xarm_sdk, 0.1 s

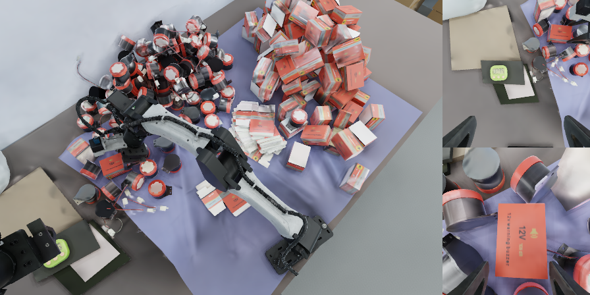R 491 85 49, 3 59 -81, 99 -11 -4, 64. L 278 279 299, 46 1 -89, 0 -100 -2, 94. Camera 54 0 800, 37 -23 -90, -53 -85 0
right.set_servo_cartesian([490.6, 84.7, 49.1, -177.3, -35.8, 82.2])
right.set_gripper_position(583)
left.set_servo_cartesian([278.4, 279.2, 299.2, -179.0, -27.3, -0.5])
left.set_gripper_position(849)

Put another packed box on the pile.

right.set_servo_cartesian([500.2, 111.1, 35.4, -179.0, -37.6, 82.1])
right.set_gripper_position(585)
left.set_servo_cartesian([278.3, 279.1, 299.3, -179.0, -27.3, -0.5])
left.set_gripper_position(850)
